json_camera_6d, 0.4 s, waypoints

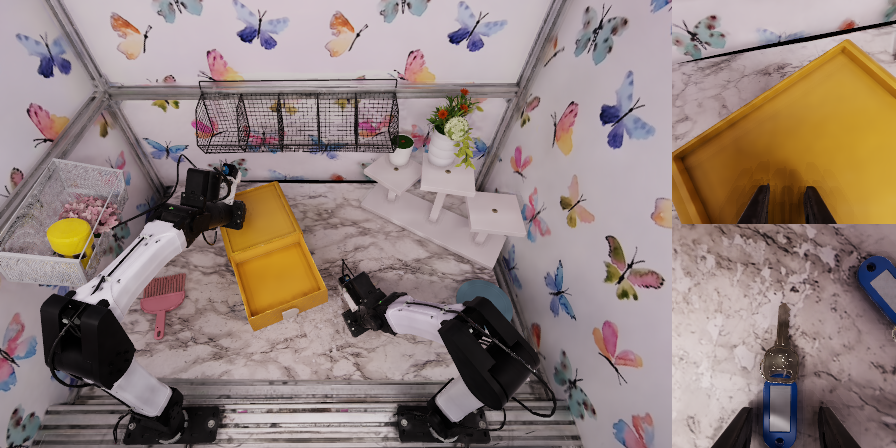R 56 257 918, -21 30 93, 85 -40 33, 41. L -253 -36 867, 17 -12 98, 97 19 -14, 21. Camera 893, 0 -62 -78
{"right": {"position": [0.056, 0.257, 0.918], "rotation": [-0.474, -0.864, 0.171, 0.854, -0.405, 0.326], "gripper": 0.041}, "left": {"position": [-0.253, -0.036, 0.867], "rotation": [0.170, -0.974, -0.152, 0.971, 0.191, -0.142], "gripper": 0.021}}

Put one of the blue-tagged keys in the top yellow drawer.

{"right": {"position": [0.053, 0.258, 0.922], "rotation": [-0.474, -0.865, 0.163, 0.854, -0.407, 0.324], "gripper": 0.033}, "left": {"position": [-0.257, -0.009, 0.879], "rotation": [0.187, -0.981, -0.061, 0.970, 0.194, -0.145], "gripper": 0.020}}
